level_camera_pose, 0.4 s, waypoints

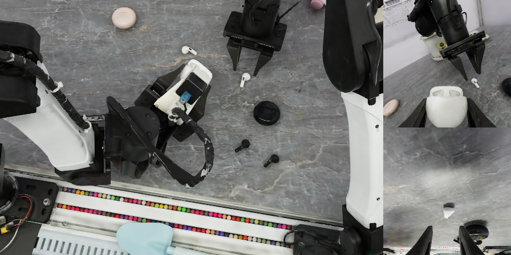R 101 653 445, -10 96 -25, 95 2 -31, 37. L -1 599 377, 52 12 85, 76 39 -52, 49. Camera 695, 0 90 44, 100 0 0
R525663361490596475595502469037 L500650344552512585576539448049

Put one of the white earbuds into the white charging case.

R526664361492596474596500471037 L500650344552512585576539448007
